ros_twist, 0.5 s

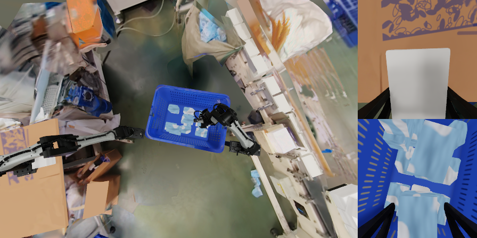R 179 -117 596, -10 47 -88, 98 17 -2, 94. L -238 877 1092, -15 41 -90, 93 36 0, 83. Camera 55 0 1753, 11 8 -99, 13 -99 -7

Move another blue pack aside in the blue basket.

right_twist: {linear: {x: 0.009, y: -0.065, z: -0.051}, angular: {x: -0.35, y: -0.10, z: 0.01}}
right_gripper: {position: 0.094}
left_twist: {linear: {x: 0.008, y: -0.015, z: 0.021}, angular: {x: 0.05, y: 0.02, z: 0.00}}
left_gripper: {position: 0.094}
